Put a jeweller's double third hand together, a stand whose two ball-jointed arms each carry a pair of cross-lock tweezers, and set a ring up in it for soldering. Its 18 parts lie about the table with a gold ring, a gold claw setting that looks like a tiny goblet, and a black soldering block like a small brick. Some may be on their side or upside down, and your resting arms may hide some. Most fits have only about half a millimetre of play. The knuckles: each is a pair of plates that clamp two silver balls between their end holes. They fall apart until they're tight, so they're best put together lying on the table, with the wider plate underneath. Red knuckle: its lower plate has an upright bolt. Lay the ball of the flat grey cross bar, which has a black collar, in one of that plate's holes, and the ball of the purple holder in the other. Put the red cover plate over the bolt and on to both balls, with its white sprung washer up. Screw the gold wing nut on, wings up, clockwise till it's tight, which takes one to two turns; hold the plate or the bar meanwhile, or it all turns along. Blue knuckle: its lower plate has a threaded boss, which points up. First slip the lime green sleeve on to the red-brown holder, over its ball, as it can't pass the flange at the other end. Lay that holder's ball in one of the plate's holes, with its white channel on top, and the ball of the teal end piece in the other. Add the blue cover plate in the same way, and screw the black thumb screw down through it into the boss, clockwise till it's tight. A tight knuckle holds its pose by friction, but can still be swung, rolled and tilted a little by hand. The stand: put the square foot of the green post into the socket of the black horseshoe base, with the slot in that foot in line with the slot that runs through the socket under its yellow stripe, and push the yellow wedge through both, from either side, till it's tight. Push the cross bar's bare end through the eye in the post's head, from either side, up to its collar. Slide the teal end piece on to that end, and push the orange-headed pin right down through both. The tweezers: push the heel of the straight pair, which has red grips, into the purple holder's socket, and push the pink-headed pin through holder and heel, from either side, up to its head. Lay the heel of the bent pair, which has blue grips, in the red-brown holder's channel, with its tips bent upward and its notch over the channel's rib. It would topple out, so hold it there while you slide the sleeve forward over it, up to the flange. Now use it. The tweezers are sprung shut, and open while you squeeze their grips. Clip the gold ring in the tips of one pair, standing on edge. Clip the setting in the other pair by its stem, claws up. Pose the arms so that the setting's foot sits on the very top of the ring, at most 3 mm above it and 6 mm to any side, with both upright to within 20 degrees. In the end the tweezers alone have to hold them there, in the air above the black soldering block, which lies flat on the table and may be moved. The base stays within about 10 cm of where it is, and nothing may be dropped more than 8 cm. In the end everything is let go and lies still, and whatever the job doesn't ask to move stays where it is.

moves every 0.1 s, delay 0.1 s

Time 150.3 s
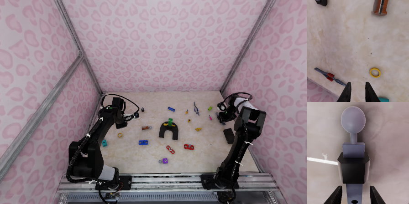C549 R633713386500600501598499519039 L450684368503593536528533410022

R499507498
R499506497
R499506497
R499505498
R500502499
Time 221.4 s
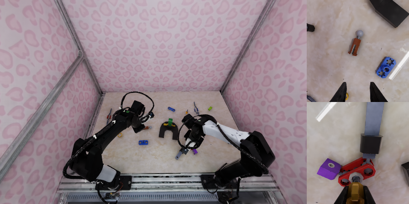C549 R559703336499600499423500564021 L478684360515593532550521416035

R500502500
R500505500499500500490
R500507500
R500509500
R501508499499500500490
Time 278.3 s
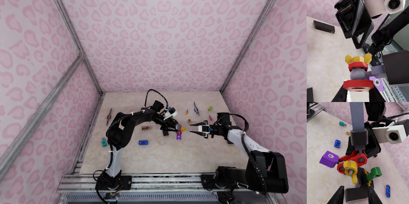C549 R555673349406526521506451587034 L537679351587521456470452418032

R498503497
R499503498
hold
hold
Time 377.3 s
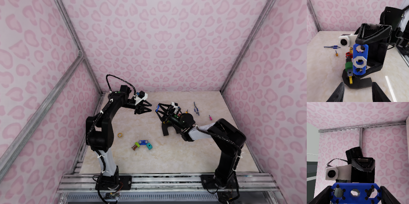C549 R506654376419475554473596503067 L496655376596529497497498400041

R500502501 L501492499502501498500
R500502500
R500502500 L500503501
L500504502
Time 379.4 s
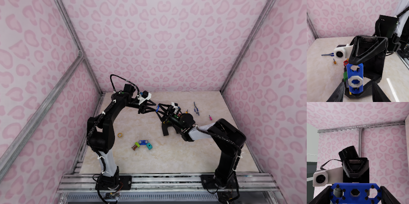C549 R506655376419476554473596503067 L503653375596525493492501400041

L508503503
L508502502
L508501501
L505499501
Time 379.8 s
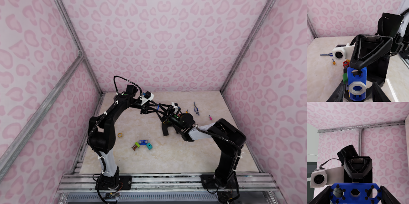C549 R506655376419476554473596503067 L506655375596526493492500400041

L504497501
L503496501
L502497500
L501497499
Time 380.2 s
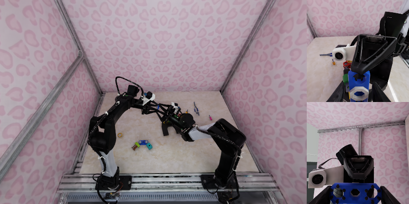C549 R506655376419476554473596503067 L508656376596526493493500400041

L499496499
L499496499
L499496499
L499496499
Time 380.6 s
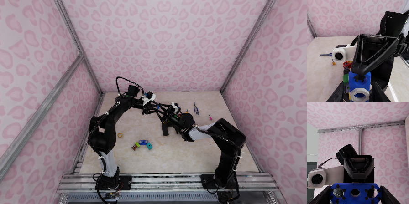C549 R506655376419476554473596503067 L508656376596526493493500400041

L499495498
L499494498
L499494499
L499496500
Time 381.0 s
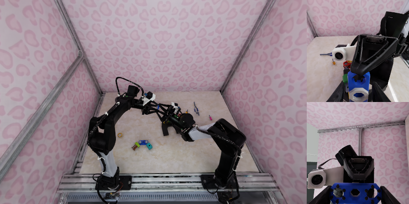C549 R506655376419476554473596503067 L508656375596526494494500400041

hold
hold
hold
L500501500500500500460
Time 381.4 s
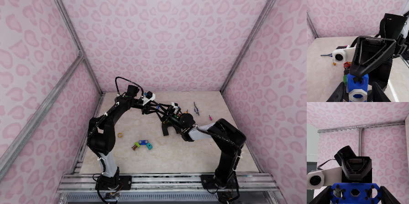C549 R506655376419476554473596503067 L508655375596526494494500400041

L500501500500500500460
L500501500500501499477
L500501500500501499477
L500501500500501499477
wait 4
R500500500500500500514
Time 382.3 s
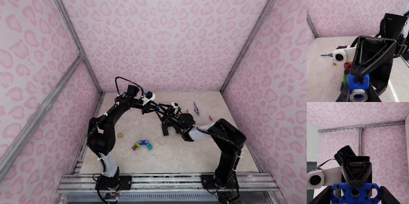C549 R506655376419476554473596503067 L508655375596526494494501400024

R500500500500500500510
R509503496500500500509
R515505492
R519504490
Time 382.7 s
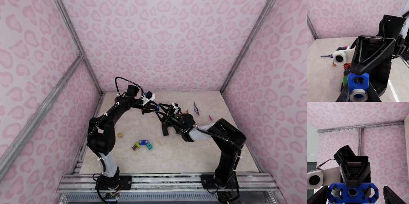C549 R506656375419477554474596502077 L508655375597525493493501400024

R515500493
R512497494
R511496493
R511497492
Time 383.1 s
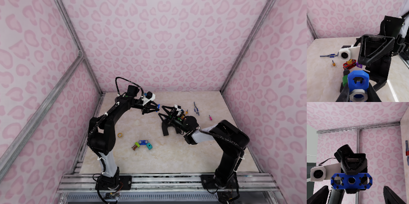C549 R511658373419478555475597501077 L508655375597525493493501400024

R510497493
R509495494
R509495494
R509496494
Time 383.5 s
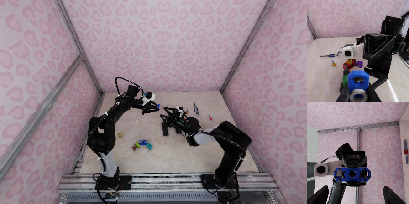C549 R514659371419478554475597502077 L508655375597525493493500400024

R507496495
R505496497
R503495499
R502496499
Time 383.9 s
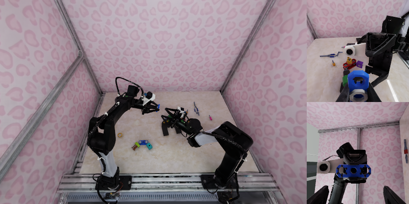C549 R515659370419477554474597502077 L508655375597525493493500400024

R502496499
R502496499
R502497499
R501498499
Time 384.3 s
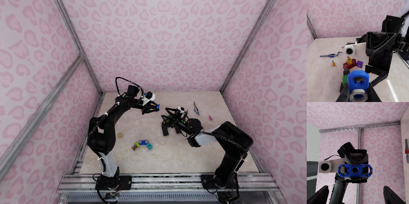C549 R516658370419476554474596502077 L508655375597525493493500400024

hold
hold
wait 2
R505505498497501492500 L501493499499499503490
R510510496493501485500 L502486497498498506490
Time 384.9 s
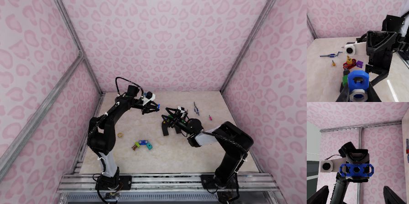C549 R516658370419476554473596502077 L508655375597525493493500400024

R514515495491502480500 L502502494497496513490
R514524496489502476500 L504524488494495519490
R507534498488501478500 L503532486494495518490
R507543498486500476500 L499538484495495520490
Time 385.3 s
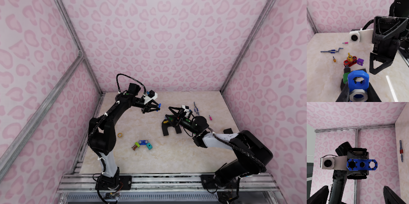C549 R521654367418487556484599500077 L510655375594534495496498400024

R509544497485500474500 L495541482496495522490
R508535497488500478500 L494531484497496518490
R510528496490501478500 L493530481499497520490
R510525497490500477500 L490531479500497522490
